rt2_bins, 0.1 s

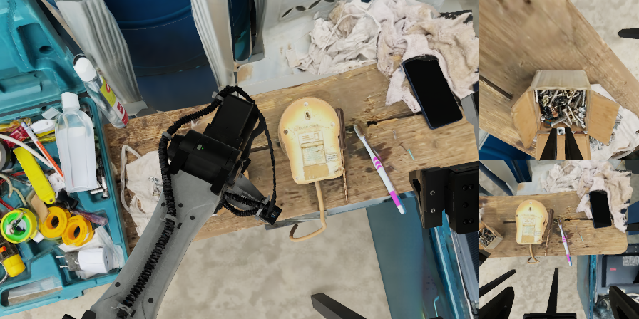R 274 -299 302, 47 -1 -88, -2 -100 -1, 94. L 357 -18 64, 4 -3 -100, -69 72 -5, 8. Camera 245 -28 818, 19 -4 -98, -22 -98 0

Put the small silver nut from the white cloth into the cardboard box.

0 128 128 128 128 128 128 0 128 127 124 129 129 128 243
